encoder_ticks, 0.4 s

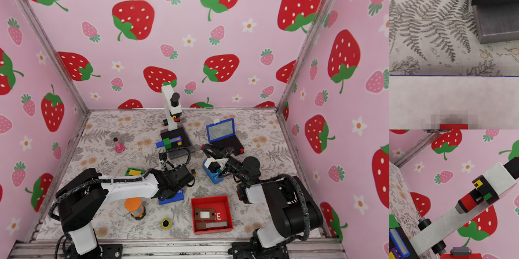R joints 14 88 20 77 -40 -47, 323 -120 211, 59 79 13, 41 -44 80, 23. L joints -58 105 62 -29 -43 -63, 291 53 61, 70 16 -70, 22 -98 -1, 23. Camera -141 -67 884, 64 -1 -77, -2 -100 -1
2203,3044,2278,2926,1596,1508,23,1388,3246,2754,1720,1563,1329,23

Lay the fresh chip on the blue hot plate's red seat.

2203,3044,2278,2926,1596,1508,0,1382,3243,2746,1719,1577,1323,0
